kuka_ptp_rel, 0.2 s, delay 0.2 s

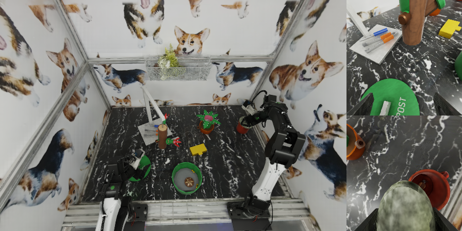R joints -21 119 108 -61 -21 -43, 464 -410 143, 39 24 -89, 46 -88 -4, 69. L joints 4 28 19 -28 30 28, 218 235 132, 72 -45 -52, -58 -81 -11, 83. Camera -129 70 893, 66 -1 -75, -2 -100 -1

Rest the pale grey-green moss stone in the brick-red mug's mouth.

R: PTP_REL {A1 -0.02, A2 1.32, A3 1.72, A4 0.46, A5 0.25, A6 0.68}
R: GRIP(63.3)
L: PTP_REL {A1 5.06, A2 6.56, A3 1.36, A4 -1.92, A5 1.82, A6 7.78}
L: GRIP(82.7)
